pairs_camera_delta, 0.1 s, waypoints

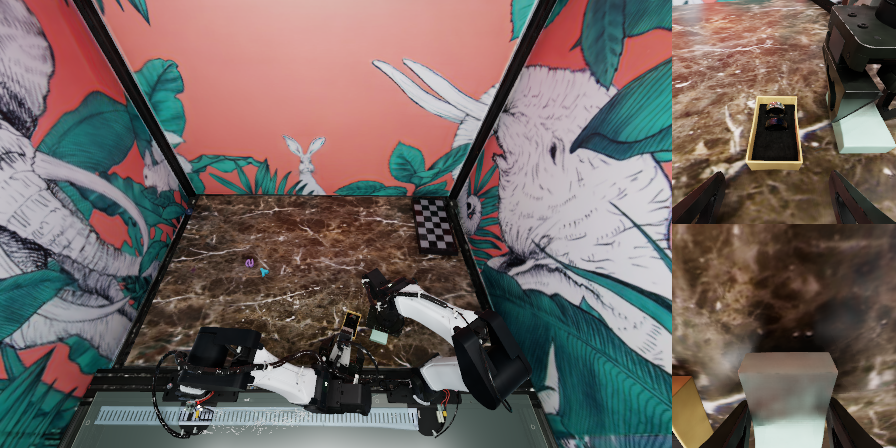R 140 321 843, -1 64 77, 95 24 -18, 50. L 30 345 797, 28 -38 88, 95 24 -19, 77. Camera 874, 1 -64 -77

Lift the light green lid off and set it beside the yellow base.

R: position x=+0 y=+0 z=+0 rotation rx=+0.1 ry=+0.5 rz=+0.0 grip=+14 | L: position x=-2 y=-2 z=+0 rotation rx=+0.4 ry=-0.8 rz=-0.2 grip=-1
